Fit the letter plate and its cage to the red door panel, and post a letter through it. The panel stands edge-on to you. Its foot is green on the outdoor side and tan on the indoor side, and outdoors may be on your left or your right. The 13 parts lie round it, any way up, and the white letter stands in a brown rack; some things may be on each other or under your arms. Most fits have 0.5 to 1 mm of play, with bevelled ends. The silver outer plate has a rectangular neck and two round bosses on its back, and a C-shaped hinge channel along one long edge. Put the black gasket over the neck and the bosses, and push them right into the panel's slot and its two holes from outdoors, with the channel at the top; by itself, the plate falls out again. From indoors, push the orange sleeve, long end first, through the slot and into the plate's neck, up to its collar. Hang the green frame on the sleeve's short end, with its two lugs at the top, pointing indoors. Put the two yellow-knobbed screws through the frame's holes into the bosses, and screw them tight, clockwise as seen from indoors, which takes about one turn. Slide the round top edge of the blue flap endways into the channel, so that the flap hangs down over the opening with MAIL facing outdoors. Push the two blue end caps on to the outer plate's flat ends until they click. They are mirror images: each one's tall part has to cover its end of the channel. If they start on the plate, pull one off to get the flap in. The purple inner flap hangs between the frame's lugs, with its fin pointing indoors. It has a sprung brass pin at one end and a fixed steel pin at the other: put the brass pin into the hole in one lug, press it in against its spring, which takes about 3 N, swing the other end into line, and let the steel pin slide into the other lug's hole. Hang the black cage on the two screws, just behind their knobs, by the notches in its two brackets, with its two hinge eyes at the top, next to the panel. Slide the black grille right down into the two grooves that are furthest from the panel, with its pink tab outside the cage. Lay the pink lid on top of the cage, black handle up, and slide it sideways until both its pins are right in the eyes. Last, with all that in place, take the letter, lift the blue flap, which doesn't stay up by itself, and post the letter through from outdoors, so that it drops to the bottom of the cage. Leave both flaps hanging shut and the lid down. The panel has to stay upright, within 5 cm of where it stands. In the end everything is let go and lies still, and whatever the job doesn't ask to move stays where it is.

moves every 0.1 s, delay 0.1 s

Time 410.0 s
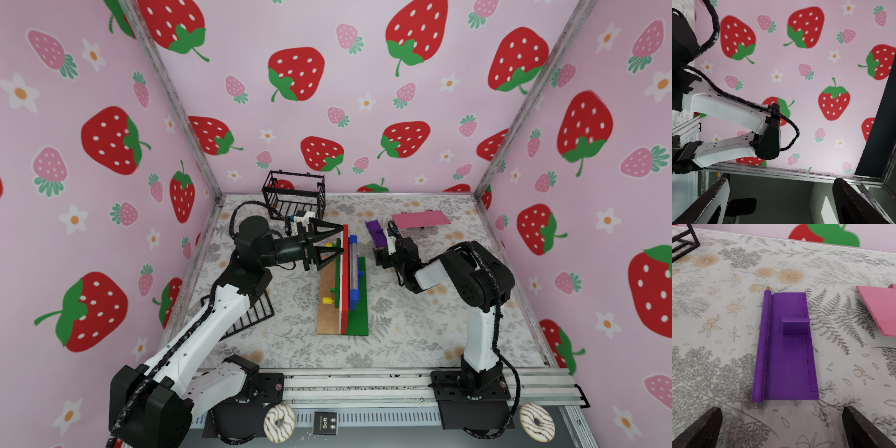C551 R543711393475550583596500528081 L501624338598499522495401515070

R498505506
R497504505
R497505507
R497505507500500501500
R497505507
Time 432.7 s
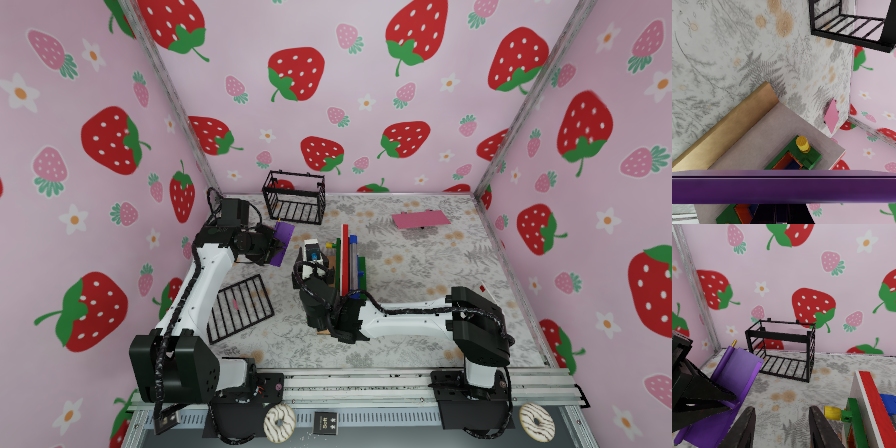C551 R480645347481504598598506519036 L459662359547576545535437569006

R515504528498501492500 L507509498505513505495
R517503529497501492500 L507510498505513505495
R517505528497500491500 L507511498505514505495
R522505532496500490500 L507511498506516506495
R517505526496500492500 L506511498505513505495
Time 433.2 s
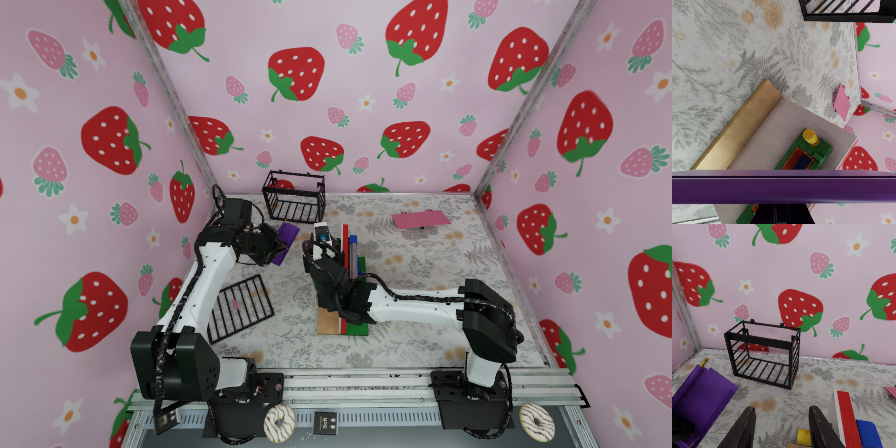C551 R487643358485506599599500516036 L461663359549575543549435558006

R519506526496500492500 L507510497505513505495
R519507526495500492500 L507510497506514505495
R524507531495500491500 L508512496506516505495
R519507525495500493500 L506512497505513504495
R521507524495500493500 L506512497505513504495
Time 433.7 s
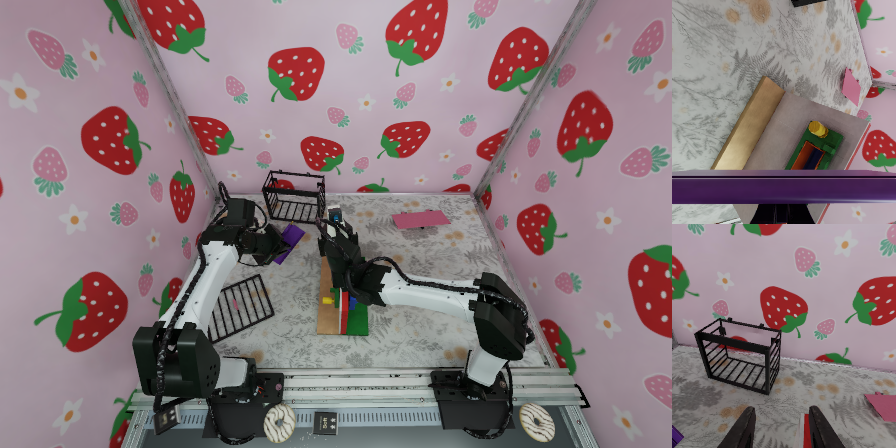C551 R497642370489511599599493512036 L463664358551576541561435545006

R522508523494499493500 L507512496505514504495
R527508527493499493500 L508513496506516505495
R522508522494499494500 L507512496505513504495
R523510521493498494500 L506513496505513504495
R524513520492497494500 L507513496506514504495
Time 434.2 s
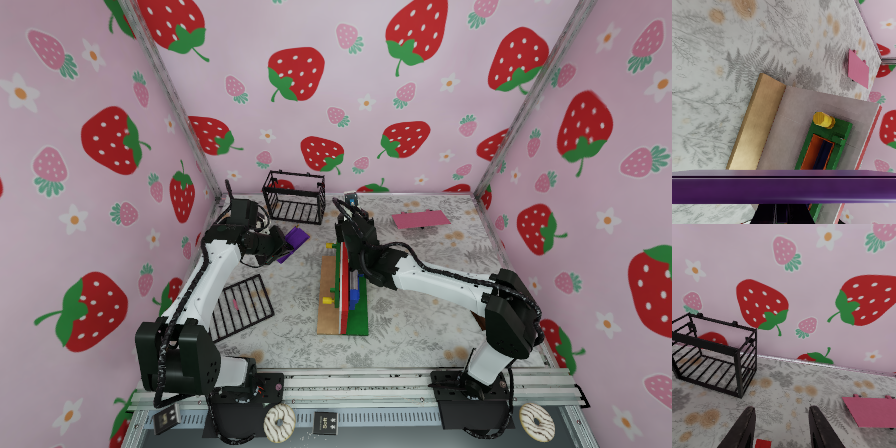C551 R508642379492516598599488510036 L464665358553576538570436531006

R530515523491497493500 L508513496507516504495
R524513518493498494500 L507512496505513503495
R524517515491496495500 L506512496505514503495
R525521513489494495500 L507512496506515504495
R531524515487494495500 L508513495507516504495
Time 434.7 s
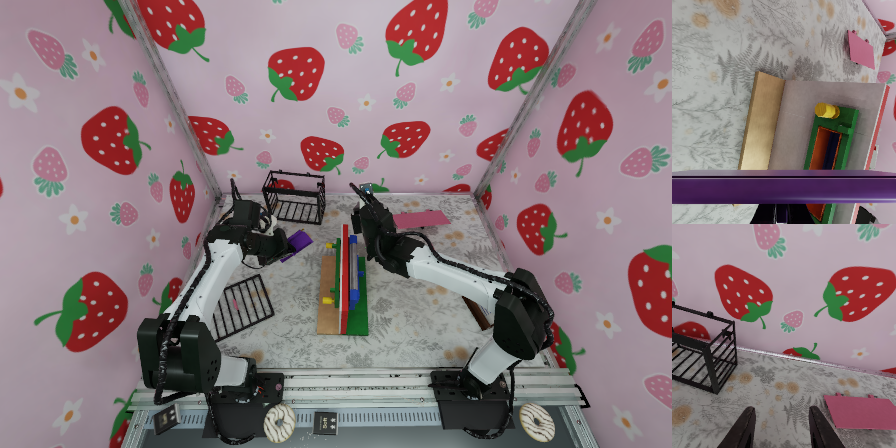C551 R519644386492523597598483512036 L466667358555576535576437515006

R525519513490496496500 L507511495505513503495
R521526507491493500500 L507511495506514503495
R519534502490489503500 L507512495507516504495
R519536501490488504500 L508513494507516504495
R513520504499492510500 L509514493509519504495
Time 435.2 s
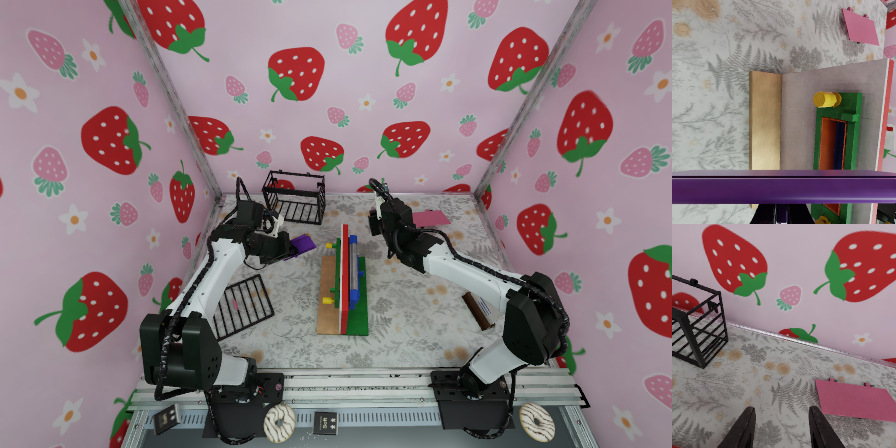C551 R532653389488536593597483520036 L468668357557576532580441498006

R499506503507493515500 L510514493510522504495
R492496502511495516500 L511515493511524505495
R491487505512498516500 L512515493512525505495
R492482506511499513500 L512514492513526505495
R494483506508500510500 L511514492514526504495
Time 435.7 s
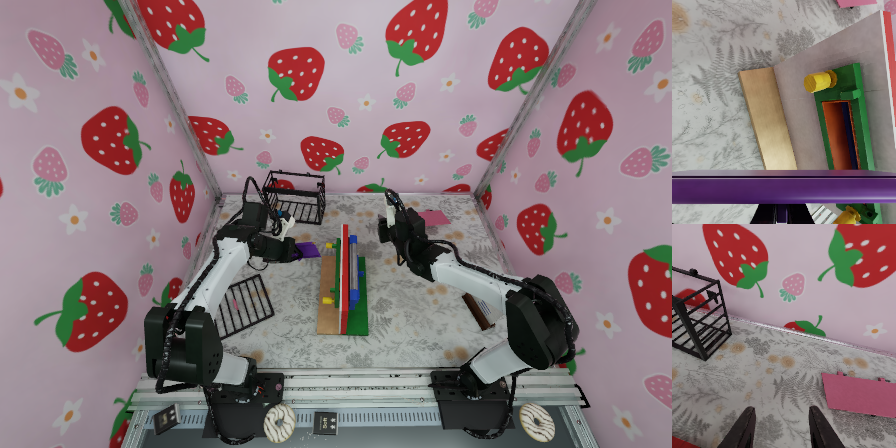C551 R535659389480530593597492523036 L471671356560576527580449468006

R496488505505500508500 L511514491514527504495
R497492505503500506500 L512515491514527503495
R498494504502500505500 L512514491514527503495
R498496504502500504500 L512515490514526502495
R498496503502500504500 L511514490514526502495
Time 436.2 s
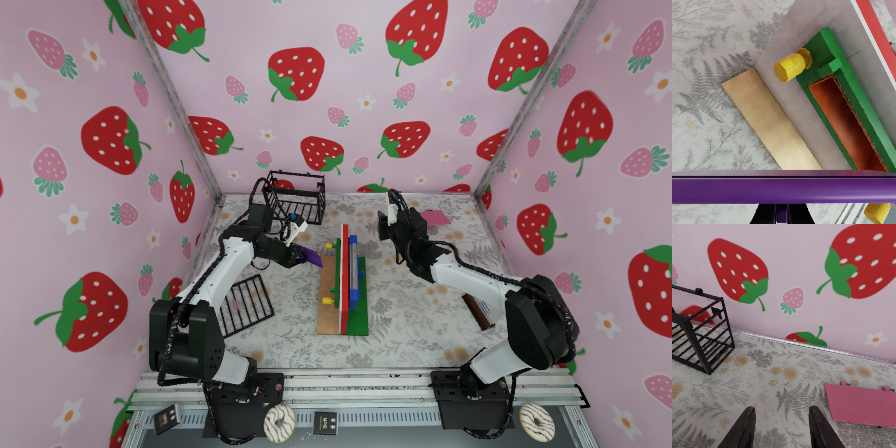C551 R535656390480527594597494523036 L474674355562575522569460440006

R498496503501500504500 L511514489514526502495
R498497503501500504500 L512514489514526502495
R498497503501500504500 L512514488514526501495
R498498503501500504500 L512514488514526501495
R498498503501500504500 L511514488514526500495
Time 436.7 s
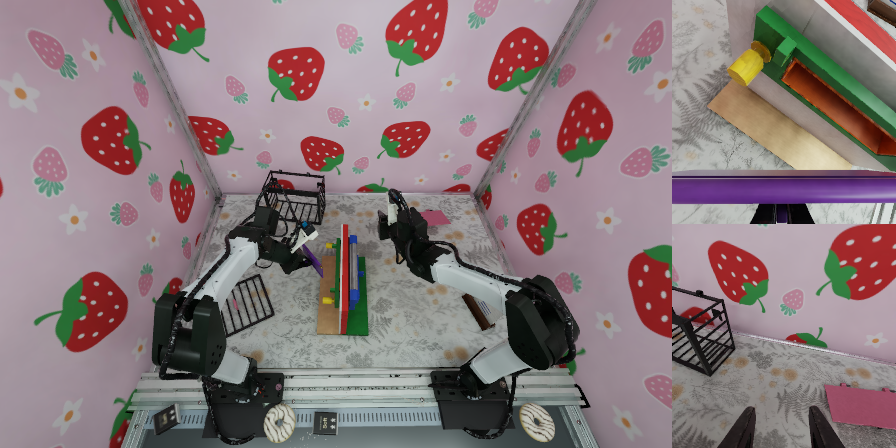C551 R535656390480526594597494523036 L478676353565574516547477415006

R498498503501500504500 L511513488514526500495
R498498503501500504500 L511513487514526499495
R498498503501500504500 L514513487513525499495
R498499503501500503500 L516513487512524499495
R498500503 L513511489508518498495
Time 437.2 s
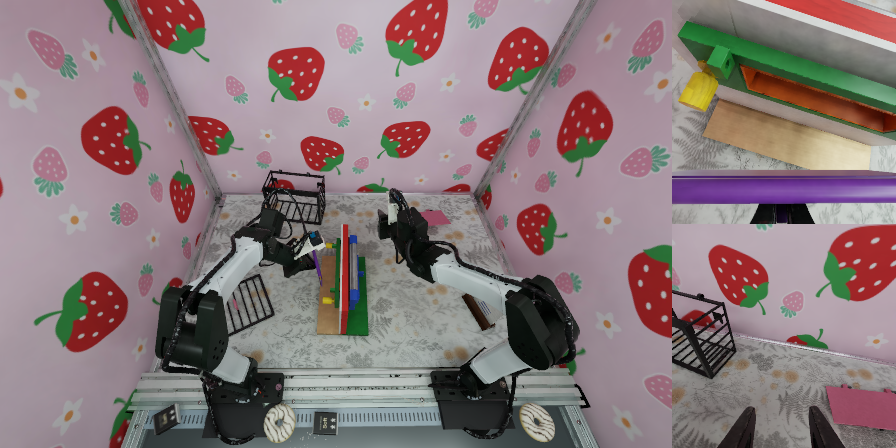C551 R535655390479525595597496522036 L481679352567573511523494403006

R498502502 L512509491504511498495
R498503502 L511507492501506498495
R498504502 L512507492499504498495
R498504502 L512508493498503498495
R498504502 L511508494497501499495
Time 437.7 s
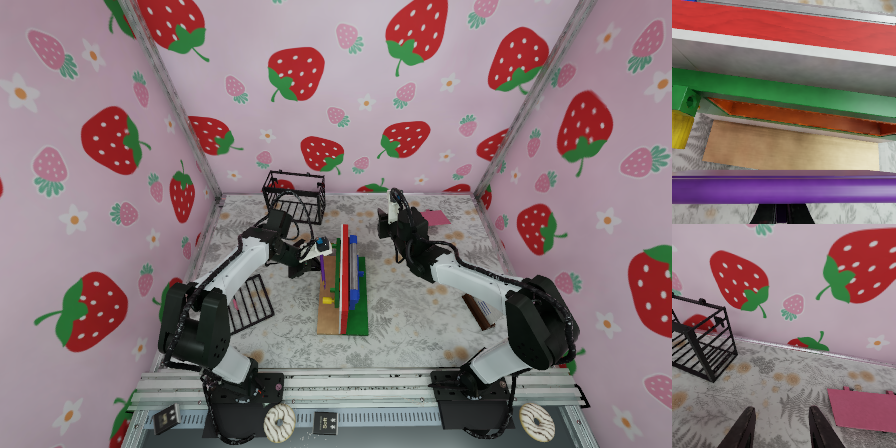C551 R535654390479524595597497522036 L486679351568573509511502401006

R499504502 L510508494497501499495
R499504502 L508507494497500499495
R498504501 L504508495497499499495
R498504501 L501508496496499500495
R498504501 L500509495496499500495
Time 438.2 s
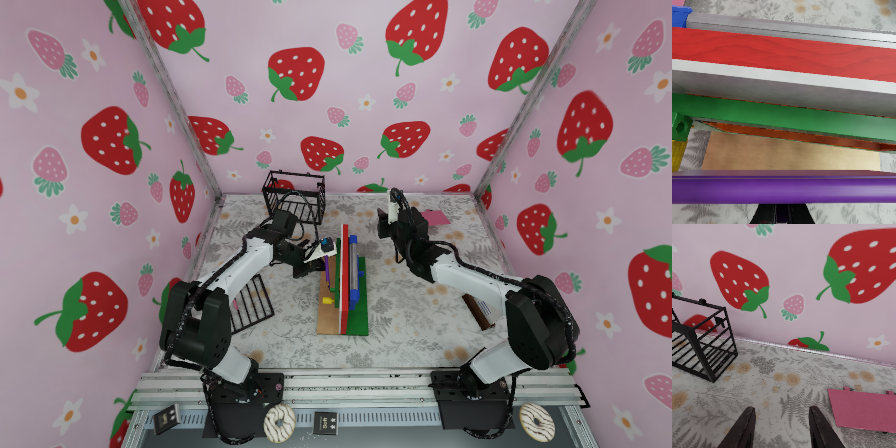C551 R535654390479524595597497522036 L489679351569572509510502401006

R499504502 L500509494496500500495
R499504502 L500508494496500500495
R499504502 L500508494496500500495
R498504501 L500508494496500500495
R498504501 L500507494497500500495
R498504502 L500507494497500500495
R499504502 L500507494497500500495
R499504502 L500507494497500500495
R499504502 L500507494497500500495
R499504502 L500507494497500500495
R498504501 L500505495
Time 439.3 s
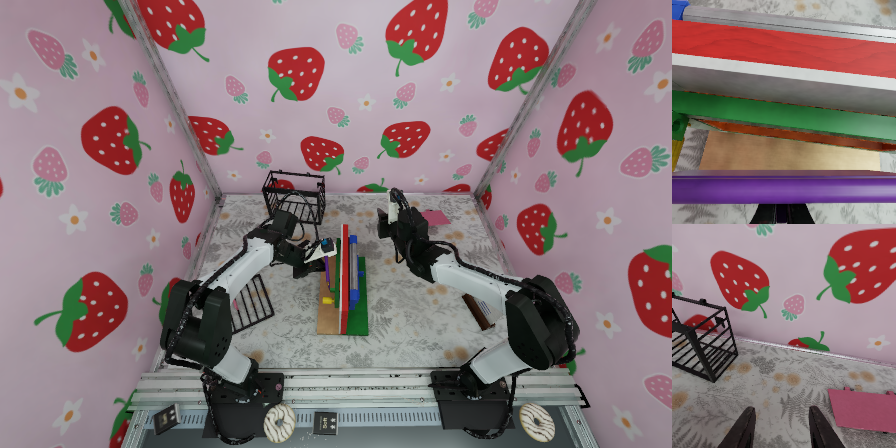C551 R535654390479524595597497522036 L489680351569572508510501401006

R498504501 L501503497
R498504501
R499504502
R499504502
R499504502
R499503501
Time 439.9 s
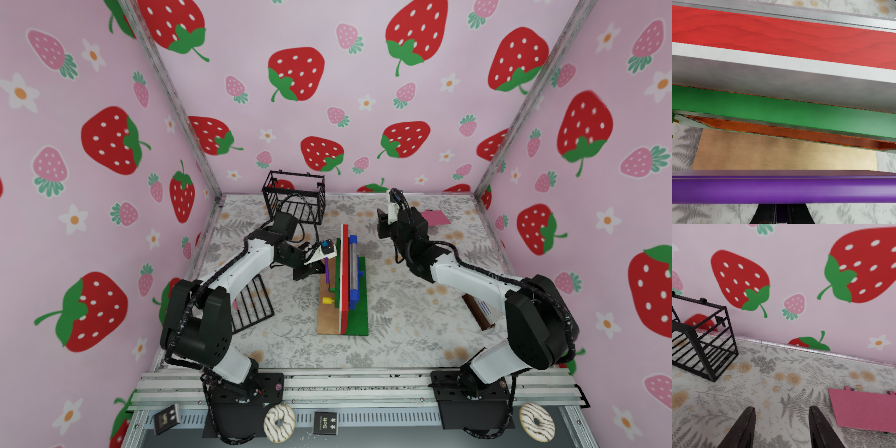C551 R534655390479524595597497523036 L489681350569572507510500401006

R499502501
R499502501
R500502501
R500503501
R500502501
R499502501 L503500500
R499503501 L505500500
R499503501 L507500500
R499503501 L508499501
R499503501 L505499502
R500503501 L502499502
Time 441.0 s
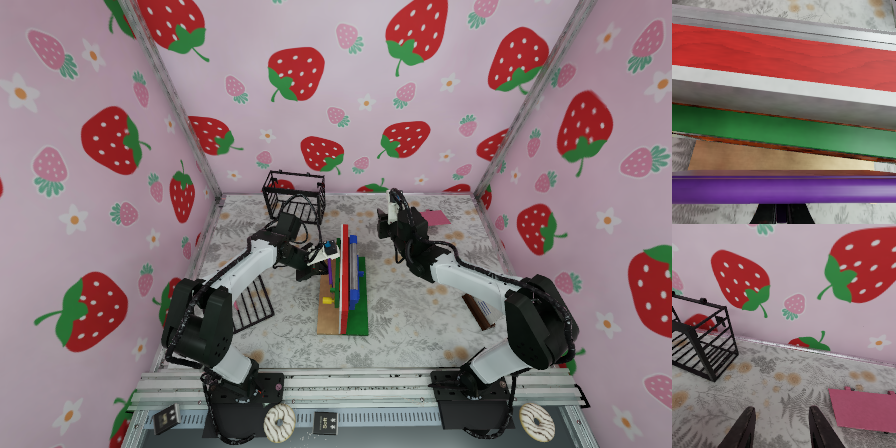C551 R534655390479524595597497523036 L492681349569572505509498400006

R500502501 L499499503
L499499503
L499499503
L499499503
L499499503
L499499503
L499499503
L499499502
L499499502
L499499502
L499499502
L499499502
L499499502
L499499502
L499499502
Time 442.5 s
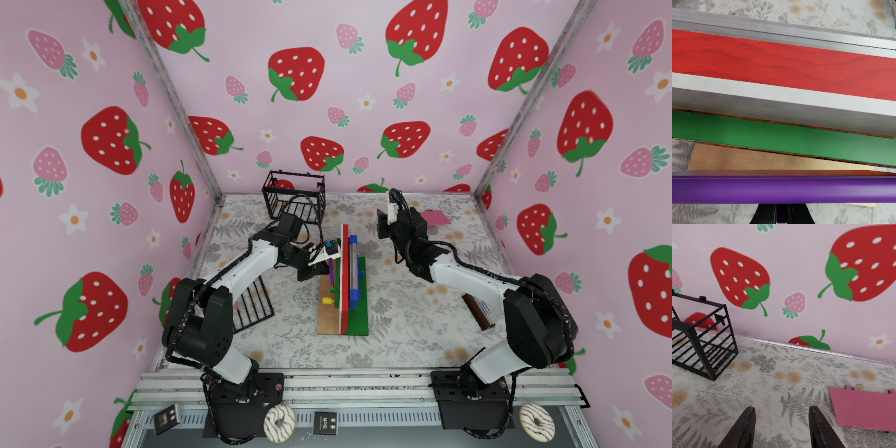C551 R534655390479525595597497523036 L492681349569572506510498400006

L499499502
L500499501
L500498501
L500498501
L500498501
L500498501
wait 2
L500498500
L500498499
L500498498
L500499498501500500495
L500498497
L500498496
L500498495
L500498494
L500498494
L500499494
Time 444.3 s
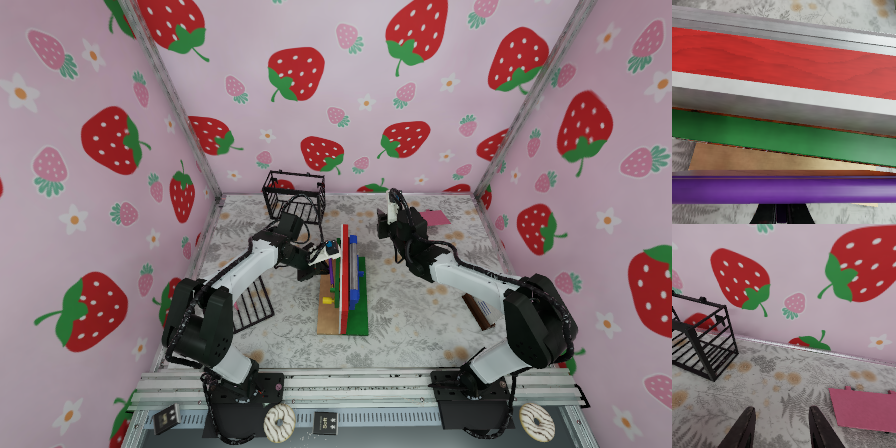C551 R534655390479524595597497523036 L492681349569572506510499401006

L499500494
L499500494
L499501494
L499500494
L499500494
L499500494
L499500494
L499500494
L499500495
L499500497
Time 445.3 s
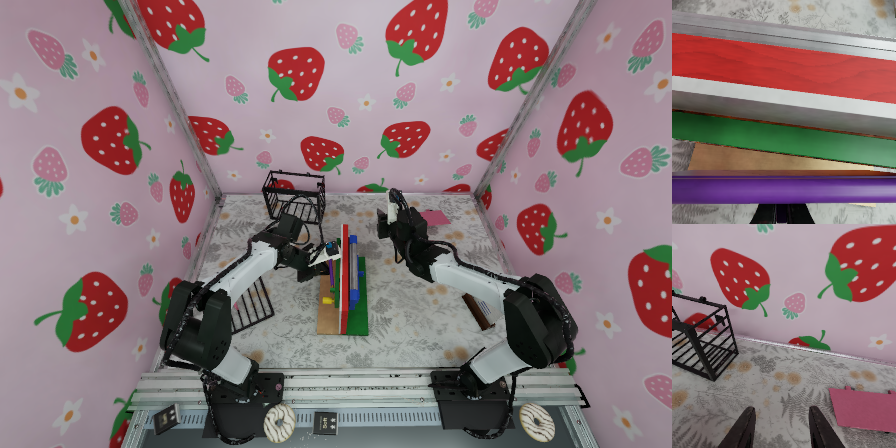C551 R534655390479524595597497523036 L492681348569572507510500401006

L500501499
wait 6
L501502494499501500495
L502501489497502500495
L502502485496502500495
L502502483495503500495
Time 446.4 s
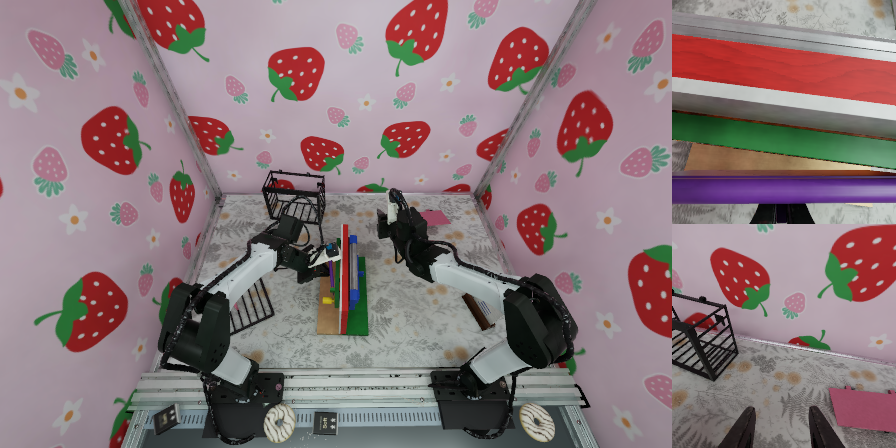C551 R534655390479525595597497523036 L492681347569572507510499401006

L502503480494504500495
L503503480493505500495
L503503479493505500495
L503503478493505500495
L503503479493506499495
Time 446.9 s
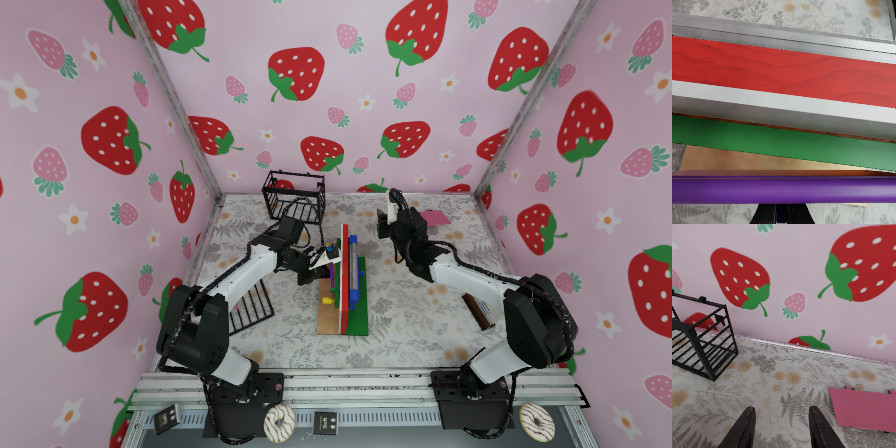C551 R534655390479525595597497523036 L492681346569572506510499400006

L503503479493506499495
L504503479493508499495
L505503480493509499495
L506502480493510499495
L506502480492512500495
L506503480491512500495
L506503479491512499495
L505503481491510499495
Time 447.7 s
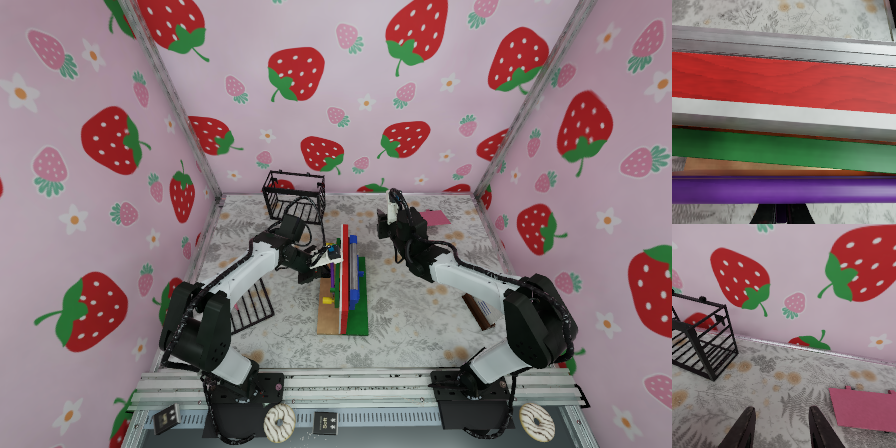C551 R534655390479525595597497523036 L493681346568573504504501400006

L505503482492510499495
L504503483492508499495
L504503485492507499495
L503502488493506499495
L503502491494505499495
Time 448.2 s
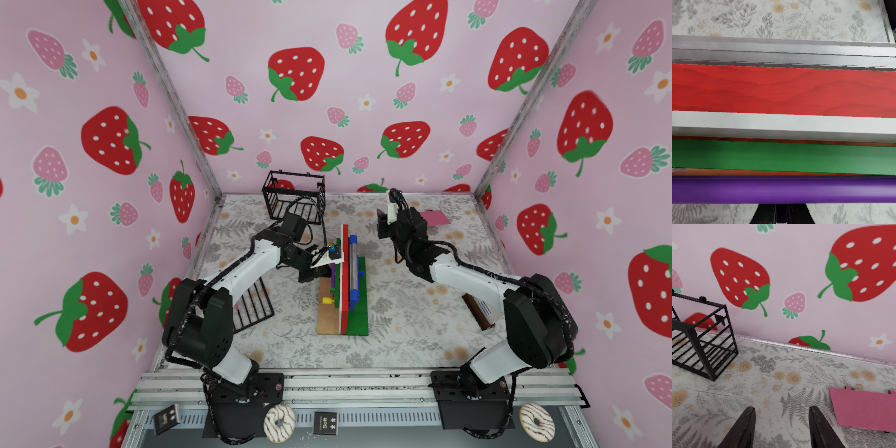C551 R534655390479525595597497523036 L494681346568573501501501400006

L503502494495504499495
L502502496496503499495
L502502496496503499495
L502502498496503499495
L502501501497503499495
L502501501497503499495
L502501501497502499495
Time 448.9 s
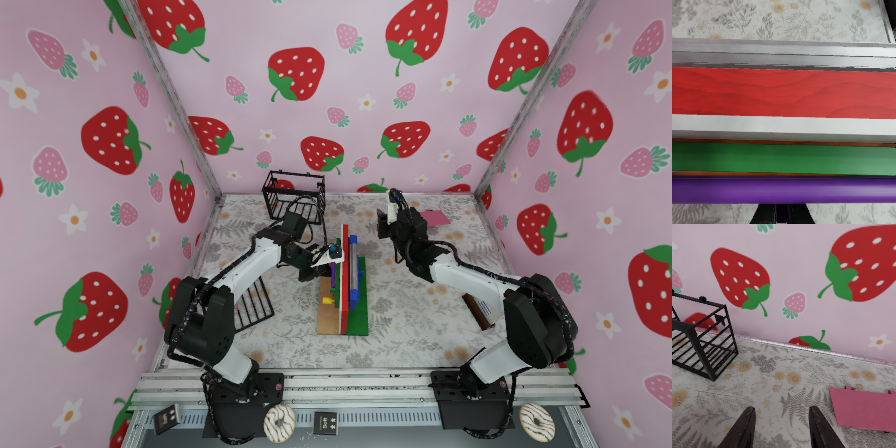C551 R534655390479525595597497523036 L494681347568573501500502400006

L502501503
L502501503
L502501503
L502501503
L502501502
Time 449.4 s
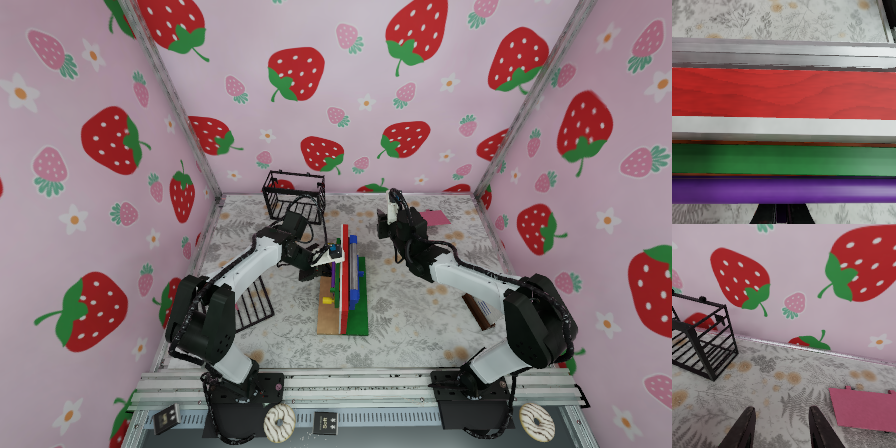C551 R534655390479525595597497523036 L494681347568573500499501400006

L502500501
L502500501
hold
hold
hold
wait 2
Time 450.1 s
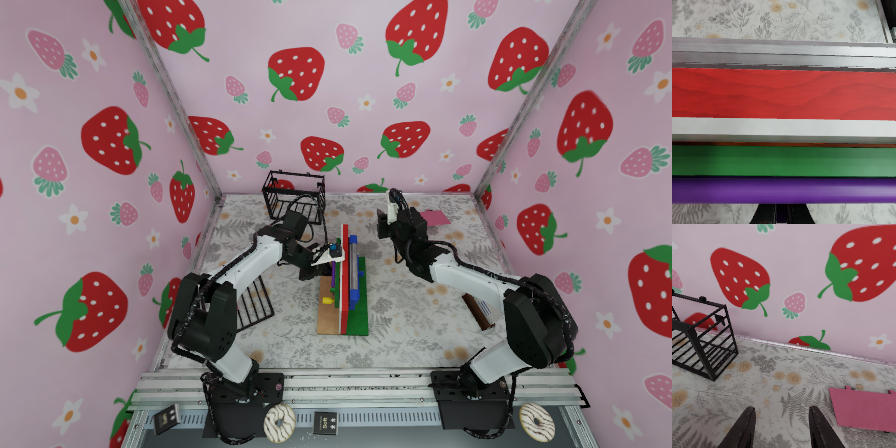C551 R534655390479525595597497523036 L494681348568573499498500400006

hold
hold
hold
L500498500501500499525
L500497502502500499525
L500497502502500500519
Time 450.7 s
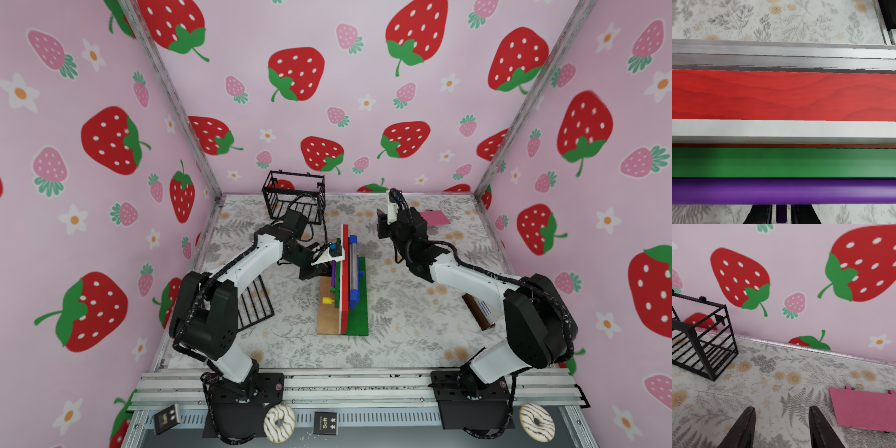C551 R534655390479525595597497523036 L494681348569572498498499400020

L499498502
L499498502
L499498502
L496494502
L492491502
L488487502
L483484501
L481482499
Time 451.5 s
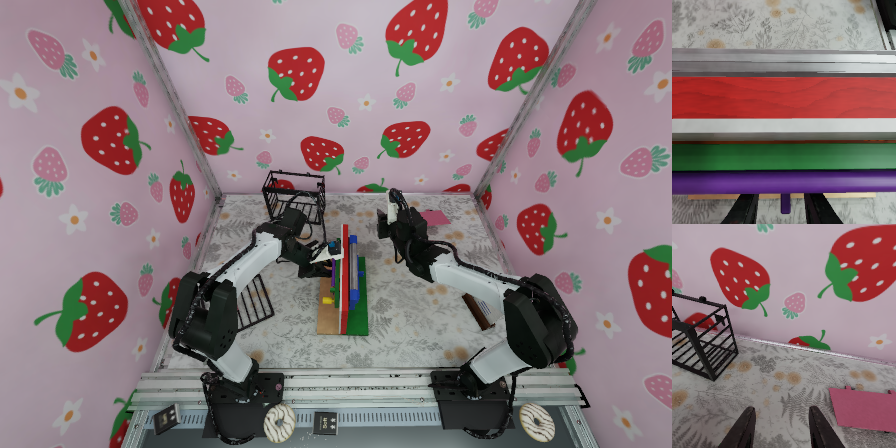C551 R534655390479525595597497523036 L493679349569572498497501400030

L480479497
L485484495
L490488494
L495492493
L496493494
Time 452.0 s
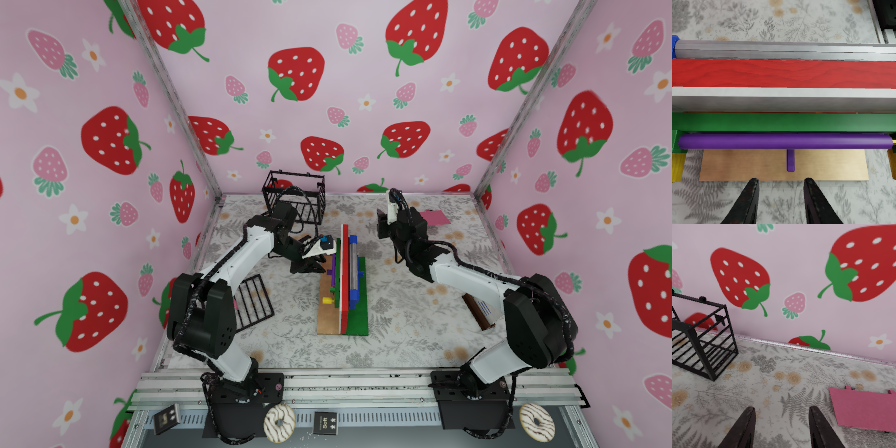C551 R534655390479525595597497523036 L489675349569572498497500400030

L496492496
L496492497
L497492497
L497492497
L497492497
L497492497
L496492497
L496492497
